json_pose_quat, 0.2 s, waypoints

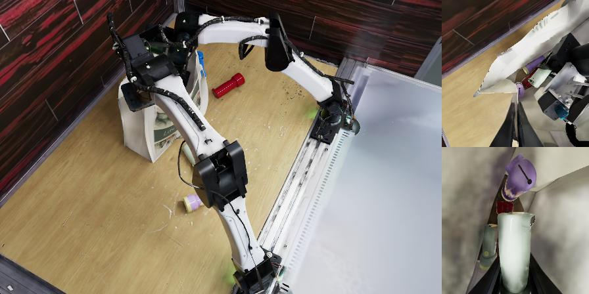R 472 -55 137, 22 29 -93, 91 28 30, 36. L 452 65 252, 48 -25 -84, -55 -83 -7, 3. Camera -17 518 969, 25 -48 -84, -89 -46 0
{"right": {"position": [0.472, -0.055, 0.137], "rotation": [0.005, 0.570, 0.801, 0.183], "gripper": 0.036}, "left": {"position": [0.452, 0.065, 0.252], "rotation": [0.050, 0.915, -0.286, 0.279], "gripper": 0.003}}

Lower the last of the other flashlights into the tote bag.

{"right": {"position": [0.466, -0.053, 0.123], "rotation": [0.002, 0.593, 0.790, 0.158], "gripper": 0.000}, "left": {"position": [0.447, 0.066, 0.244], "rotation": [0.050, 0.922, -0.283, 0.261], "gripper": 0.000}}
